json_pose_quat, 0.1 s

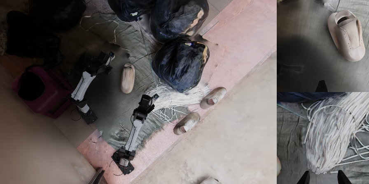R 446 -5 202, 51 5 -86, 8 -100 -1, 41. L 350 364 285, 27 8 -96, 29 -96 0, 0. Camera 329 -10 1489, 7 9 -99, 79 -61 0
{"right": {"position": [0.446, -0.005, 0.202], "rotation": [0.015, -0.963, -0.039, -0.265], "gripper": 0.041}, "left": {"position": [0.350, 0.364, 0.285], "rotation": [0.018, -0.979, -0.146, -0.140], "gripper": 0.000}}

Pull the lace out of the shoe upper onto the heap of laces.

{"right": {"position": [0.433, -0.015, 0.232], "rotation": [0.001, -0.965, -0.025, -0.261], "gripper": 0.043}, "left": {"position": [0.350, 0.364, 0.284]}}
